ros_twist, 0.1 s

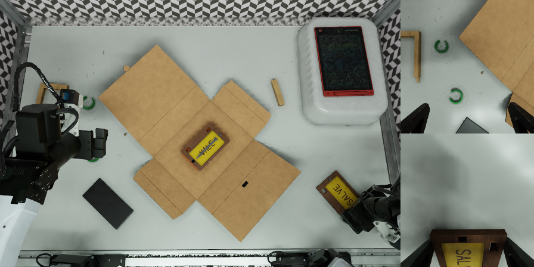R 148 -430 14, 0 0 -100, -61 79 0, 80. L 334 275 174, 52 -6 -85, -11 -99 0, 91. Camera 155 7 851, 25 -1 -97, -1 -100 1

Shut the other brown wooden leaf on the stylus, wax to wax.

right_twist: {linear: {x: 0.026, y: 0.020, z: 0.143}, angular: {x: 0.00, y: -0.13, z: 0.07}}
right_gripper: {position: 0.065}
left_twist: {linear: {x: 0.000, y: 0.000, z: 0.000}, angular: {x: 0.00, y: 0.00, z: 0.00}}
left_gripper: {position: 0.092}
